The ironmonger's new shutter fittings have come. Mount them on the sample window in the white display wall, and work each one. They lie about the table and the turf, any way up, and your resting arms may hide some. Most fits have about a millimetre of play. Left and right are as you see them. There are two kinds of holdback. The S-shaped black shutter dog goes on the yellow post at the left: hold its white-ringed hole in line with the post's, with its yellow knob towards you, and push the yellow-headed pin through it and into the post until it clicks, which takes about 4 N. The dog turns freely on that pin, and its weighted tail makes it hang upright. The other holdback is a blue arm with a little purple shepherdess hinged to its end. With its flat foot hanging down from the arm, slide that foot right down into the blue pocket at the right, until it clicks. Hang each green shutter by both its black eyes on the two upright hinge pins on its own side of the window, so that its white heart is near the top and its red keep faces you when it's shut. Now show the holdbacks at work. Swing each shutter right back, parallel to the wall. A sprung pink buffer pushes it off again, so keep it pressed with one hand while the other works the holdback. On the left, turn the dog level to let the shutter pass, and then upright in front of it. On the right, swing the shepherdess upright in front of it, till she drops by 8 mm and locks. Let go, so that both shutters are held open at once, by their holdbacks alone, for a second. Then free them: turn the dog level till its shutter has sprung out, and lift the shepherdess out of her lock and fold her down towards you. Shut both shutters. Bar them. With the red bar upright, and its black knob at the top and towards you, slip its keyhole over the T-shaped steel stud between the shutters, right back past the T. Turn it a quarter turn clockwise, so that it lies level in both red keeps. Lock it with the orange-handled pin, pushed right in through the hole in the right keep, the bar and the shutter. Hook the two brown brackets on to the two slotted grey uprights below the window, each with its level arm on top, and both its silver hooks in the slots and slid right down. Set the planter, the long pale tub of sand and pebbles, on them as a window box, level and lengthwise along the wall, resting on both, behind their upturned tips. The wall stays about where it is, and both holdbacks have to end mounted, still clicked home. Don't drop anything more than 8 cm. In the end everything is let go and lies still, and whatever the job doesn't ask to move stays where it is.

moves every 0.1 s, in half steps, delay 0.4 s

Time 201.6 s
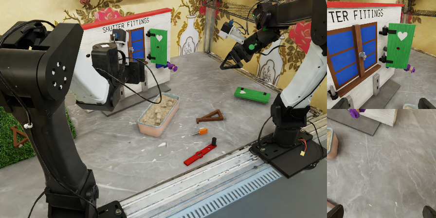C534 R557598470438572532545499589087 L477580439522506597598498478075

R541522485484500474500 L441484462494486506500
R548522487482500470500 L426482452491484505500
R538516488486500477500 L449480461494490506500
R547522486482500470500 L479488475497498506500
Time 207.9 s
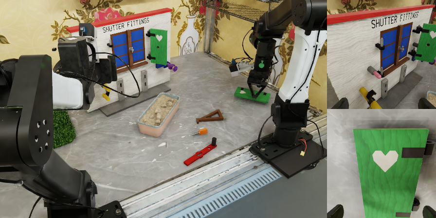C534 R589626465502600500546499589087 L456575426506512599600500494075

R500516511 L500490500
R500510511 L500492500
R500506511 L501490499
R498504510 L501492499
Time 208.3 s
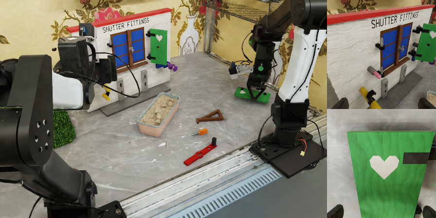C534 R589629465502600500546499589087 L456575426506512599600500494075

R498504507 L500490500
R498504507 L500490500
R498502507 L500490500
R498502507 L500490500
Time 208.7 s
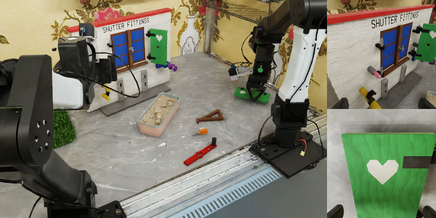C534 R589630466502600501545499589087 L456575426506512599600500494075

R498502507 L501490499
R498502507 L501490499
R498502507 L500492500
R498502507 L500494500
R498502504 L500494500
R498500504 L500494500
L500494500
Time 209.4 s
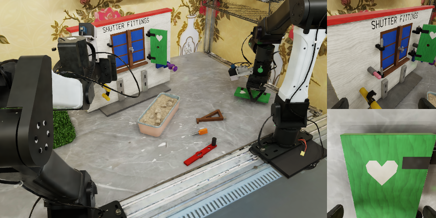C534 R589630466502600501545498589087 L456574426506512599600500494075

L500494500
L500494500
L500494500
L500496500
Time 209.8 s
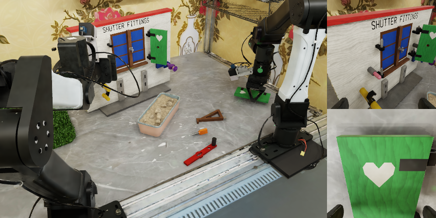C534 R589631467502600501545498589087 L456574425506512599600500494075

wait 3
R500500500500500500460
R500500500500500500460
R500500500500500500460
R500500500500500500460
R500500500500500500460
R500500500500500500460
R499470499
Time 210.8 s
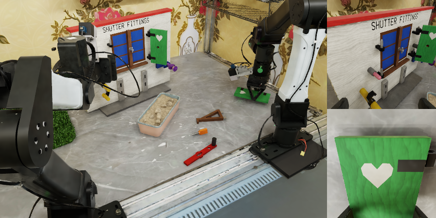C534 R589631467502600501545498589062 L456574425506512599600500494075

R497442497500500503490
R476414484504496513490
R455394473508494523490
R428394453512490536490
R408402441509488544490
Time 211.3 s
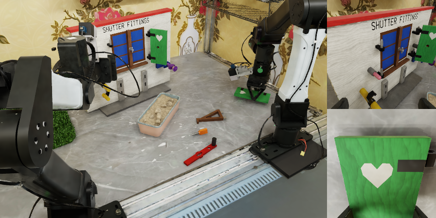C534 R589630466501600500545499589062 L456574425506512599600500494075

R393414437507486548490
R384422434506486552490
R390434439504488551490
R398442445503492547490
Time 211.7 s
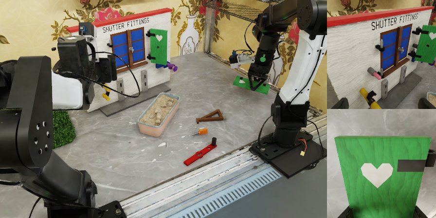C534 R584617464491599506544498590061 L456574425506512599600500494075

R411450453500494541490
R412452460502494540490
R412450463503494541490
R413450467505496540490
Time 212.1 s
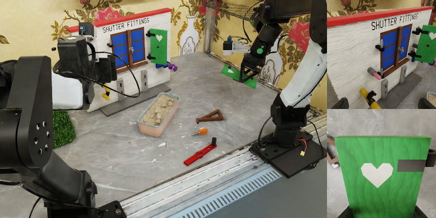C534 R568605456468594511535501594062 L456574425506512599600500494075

R410448472506496541490
R407446478507496543490
R407446481507496543490
R406446482509496541490
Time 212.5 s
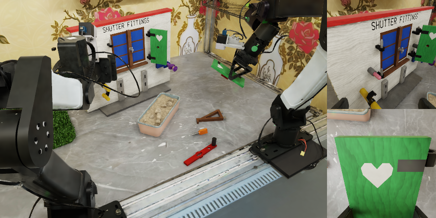C534 R556599450452587509530506595062 L456574425506512599600500494075

R404442486510496543490
R403440488512496544490
R401438492512498544490
R400436496513498546490
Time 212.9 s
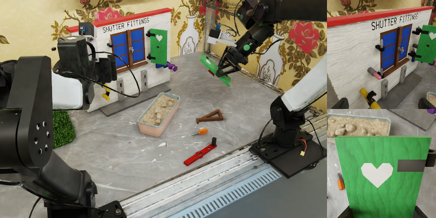C534 R544594445438578508524509597062 L456574425506512599600500494075

R398432498512498547490
R426440504512500538490
R425438505512500538490
R416438505512498538490
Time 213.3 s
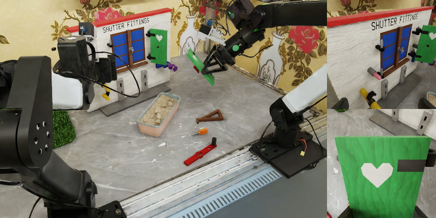C534 R530590441426567507519510598062 L456574425506511599600500494075

R401438498512496541490
R425446502511498534490
R428442508513502537490
R422436511515502539490
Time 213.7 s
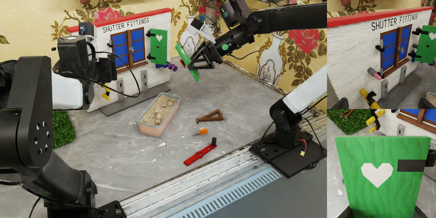C534 R518584440416554507514510598062 L456574426506511599600500494075

R405434508516500543490
R426440507515502536490
R428434511515504539490
R423426510516504543490
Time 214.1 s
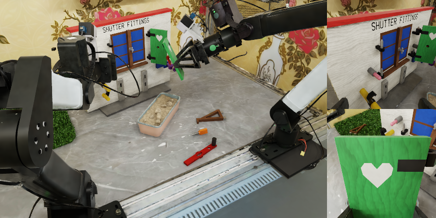C534 R508582439411545504510510599062 L456574426506511599600500494075

R408426508516500546490
R429430507513502540490
R428416511513502543490
R418398512516502548490
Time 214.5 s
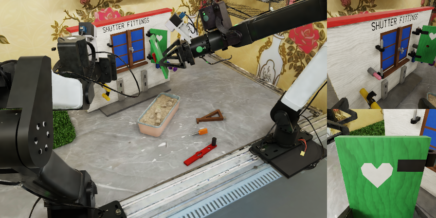C534 R497580438406535503506509599062 L456574426506511599600500494075

R405396510517500550490
R428408508515502544490
R440416510513504540490
R446418513513504537490
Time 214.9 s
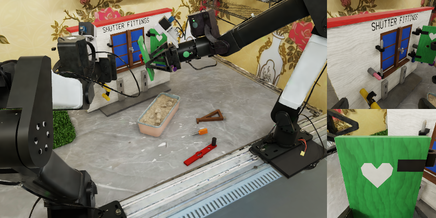C534 R486581438404527501503508600062 L456574426506511599600500494075

R443424513512504536490
R452432510511504531490
R463440510509504527490
R470442509508504526490
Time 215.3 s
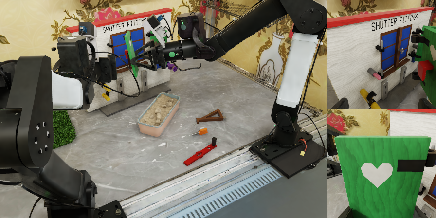C534 R476578438401516499500506600062 L456573426506511599600500494075

R473442509506504524490
R476446509507504521490
R474448508507504521490
R474450508507504521490
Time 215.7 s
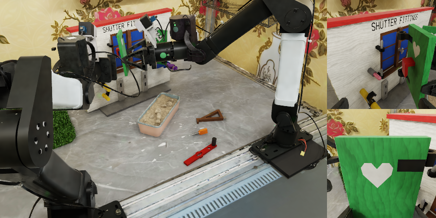C534 R469578440401511499499504600062 L456573426506511599600500494075

R477452505507504521490
R483450502507504519490
R487444501507504519490
R489440503507506519490
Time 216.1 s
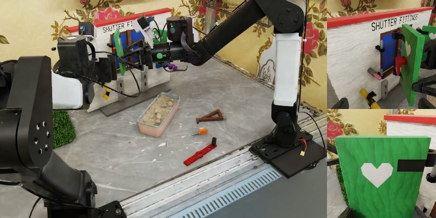C534 R467578441400509499499503600062 L456573426506511599600500494075

R489442503507506519490
R490444501507504519490
R490444501507504519490
R490444501507504519490
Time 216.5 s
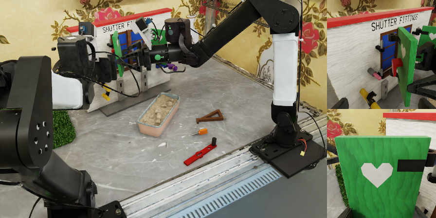C534 R466579442400509499499503600062 L456573426506511599600500494075

R490444501507504519490
R490444501507504519490
R490444501507504519490
R492448500505504517490
R496462501504504513490
R499478501501502507490
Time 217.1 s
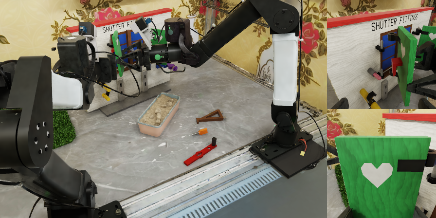C534 R466579442400509499499503600062 L456573426506511599600500494075

R500488503
R501490501
R501490501
R501490501
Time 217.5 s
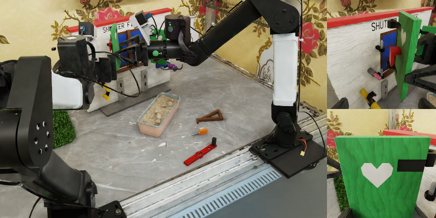C534 R464574442400502500500501600062 L456573426506511599600500494075

R501490501
R501490501
R501492501
R501492501
R501492501
R501492501
R501494501
R501494501
R501494501
R501494501
R501496501
R501496501
R501496501
R501496501
R501496501
R501496501
R501496501
R500496500
R497502508
R494506517501502501490
R494508517
R490518518
R490528521499502496490
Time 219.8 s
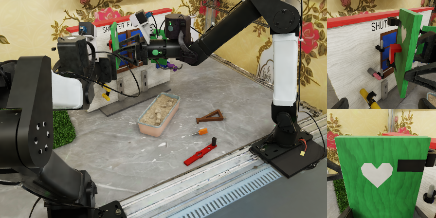C534 R464573442400501501501501600062 L456573426506511599600500494075

R490532521
R488532520
R488530520
R488528520499502496490
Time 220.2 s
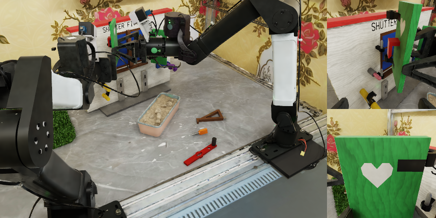C534 R463571443400499501501499600062 L456573426506511599600500494075

R493526515
R497524511
R498522510
R498522510
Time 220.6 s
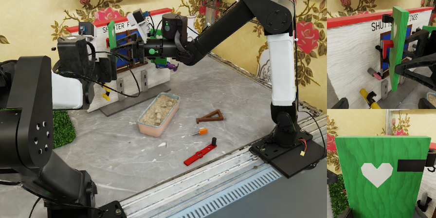C534 R461573445400499502502500600062 L456573426506511599600500494075

R497522508
R497522508
R497524508
R497524508
R498524510
R498524510
R497524508
R498524507
R498522507
R498524507
R498530510
R497536511497500494490
R498540513497502494490
R498530510
R501514504497500497490
R501512504
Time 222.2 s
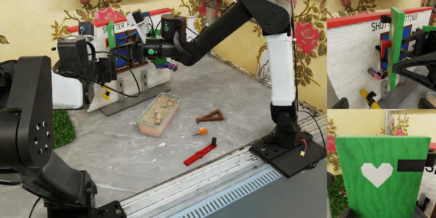C534 R461573446400499502502499600062 L456573426506511599600500494075

R500512503
R501512504
R501512504
R501512504
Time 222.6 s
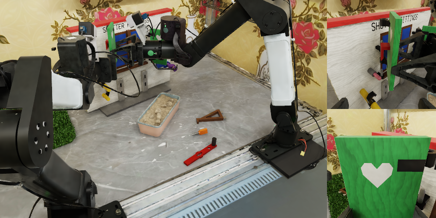C534 R461574446400500502502500600062 L456573426506511599600500494075

R501512504
R501512504
R500512503
R500512503
R500512500
R500512500
R500512500
R500512500
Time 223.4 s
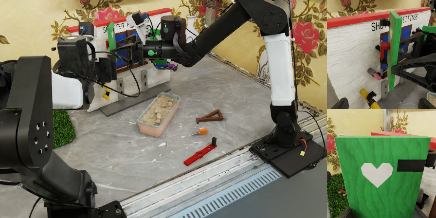C534 R461575447400500503503500600062 L456573426506511599600500494075

R500512500
R500512500
R500510500
R500510500
R500510500
R500510500
R500510500
R500508500
R499506499
R500506500
R499506499
R497510500
R494516503
R493518504
R494512503
hold
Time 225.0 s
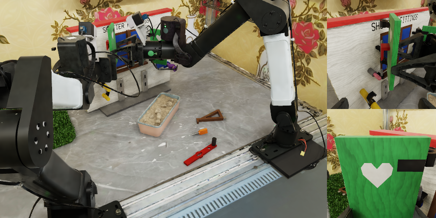C534 R461575447400500503503501600062 L456573426506511599600500494075

R499490501
R500488500
R500490500
R499490499
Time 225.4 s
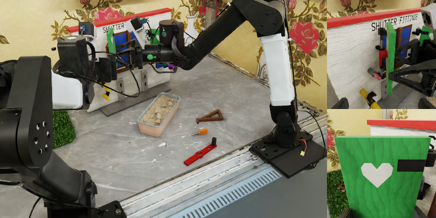C534 R460579448400502503503502600062 L456573426506511599600500494075

R499490499
R499490499
R499490499
R499490499
R499490499
R499492499
R499492499
R500494500
R499494499
R500494500
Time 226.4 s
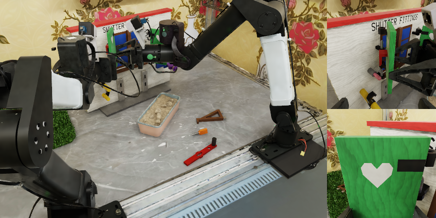C534 R460579448400502503503501600062 L456573426506511599600500494075

R500494500
R499496499
R500496500
R500494500
R499496499
R499496499
R500496500
R499500499
R497506494
R497510494
R497512494
R497514494
R497514494
R499512493
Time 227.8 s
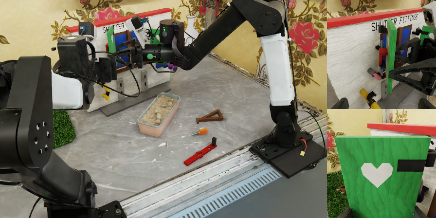C534 R460578448400500503503501600062 L456573426506511599600500494076

R500512497
R500510497
R500510497
R500510494
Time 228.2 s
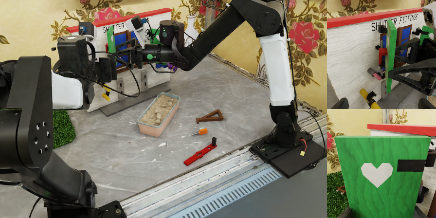C534 R460578448400500503503500600062 L456573426506511599600500494076

R500510497
R500510497
R500510497
R502510496
R502510496
R500510497
R500512497
R500514497
R500512497
R500512497
R500510497
R500510497
R500510497
R500510497
R500510497
R500508497
R500506497
R503506497
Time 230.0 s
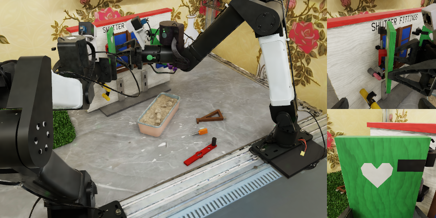C534 R460579448400500503503500600062 L456573426506511599600500494076

R503506497
R502506496
R502506496
R502506496
R502506496
R503506497
R503506497
R501504499
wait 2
R501506499
R501512499
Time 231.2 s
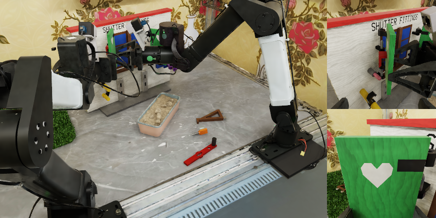C534 R460580448400500503503501600062 L456573426506511599600500494076

R501518499
R499522499
R499522499
R499520499
R500522500
R500528500
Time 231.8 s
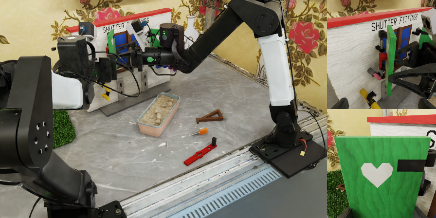C534 R460582448400501503503501600062 L456573426506511599600500494076

R500526500
R499532501497500494490
R499538501496500493490
R499540501496500493490
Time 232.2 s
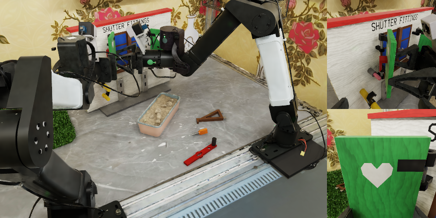C534 R460582448400498503503500600062 L456573426506511599600500494076

R499542501495500491490
R496542501493500490490
R496542501495500489490
R496538501493500487490
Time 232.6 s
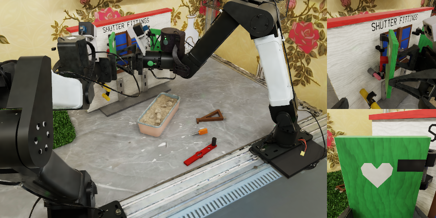C534 R460582448400496503503499600062 L456573426506511599600500494076

R497536503493500487490
R497536503493500487490
R496536501493500487490
R496536501493500487490
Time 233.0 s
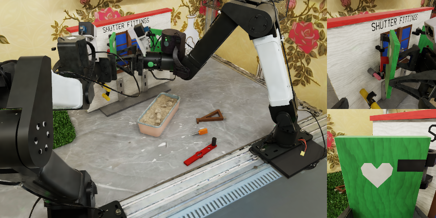C534 R460583448400495503503498600062 L456573426506511599600500494076

R496536501493500487490
R496536501493500487490
R496536501493500487490
R497536503493500487490
R497534503493500487490
R497534503495500489490
R496532501495500489490
R497530503495500489490
R497532503495500489490
R496532501495500489490
R496532501495500489490
R497530503495500489490
R497532503495500489490
R496532501495500489490
R497532503495500489490
R499514501495500489490
R499496501495500486490
R499486501495500486490
R499478501495500489490
R500472500496500490490
R501464499
R501464499
R501460499
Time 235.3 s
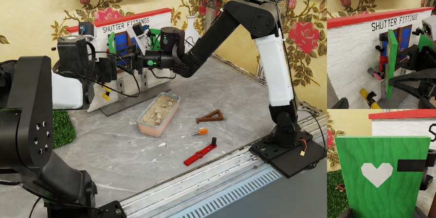C534 R460582448400499503503499600062 L456573426506511599600500494076

R501458499
R501458499503500506490
R501458499503500506490
R501458499503500506490
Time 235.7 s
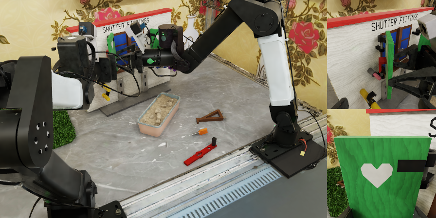C534 R460583448400504503503502600062 L456573426506511599600500494076

R501458499503500506490
R501458499503500506490
R501458499503500506490
R501460499503500506490
R501460499503500509490
R503462500501500510490
